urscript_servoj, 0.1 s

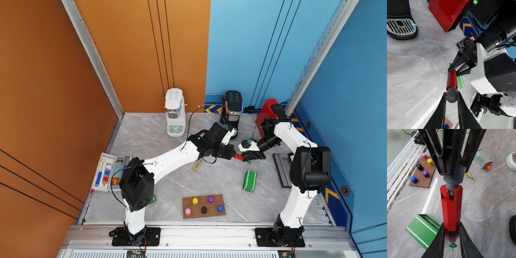R joints 1 111 90 -80 -43 -108, 319 -185 133, -17 68 -72, 97 25 0, 24. L joints -49 106 92 -30 16 -27, 304 -116 197, 24 -69 -68, -56 -67 49, 19. Camera -123 59 877, 64 1 -76, 1 -100 0
servoj([0.0214, 1.9429, 1.5645, -1.3990, -0.7483, -1.8851]) # right
rq_move(190) # right
servoj([-0.8617, 1.8586, 1.6115, -0.5185, 0.2765, -0.4718]) # left
rq_move(204) # left

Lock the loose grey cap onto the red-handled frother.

servoj([0.0237, 1.9399, 1.5626, -1.4052, -0.7665, -1.8861]) # right
rq_move(254) # right
servoj([-0.8851, 1.7919, 1.4808, -0.3793, 0.2044, -0.5061]) # left
rq_move(255) # left
